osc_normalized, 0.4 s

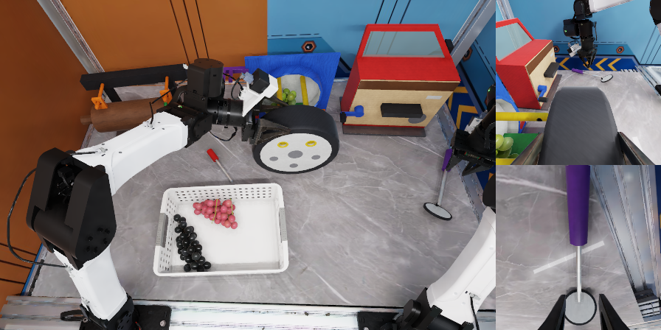R 358 -488 74, -15 4 -99, -46 -89 3, 34. L 398 -48 231, 3 -97 -23, -100 -3 0, 68. Camera -5 -11 720, 50 7 -86, 3 -100 -6

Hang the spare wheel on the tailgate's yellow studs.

[0.007, 0.000, 0.000, -0.005, -0.005, -0.001, 0.34, 0.075, 0.002, 0.003, -0.002, 0.003, 0.003, 0.45]
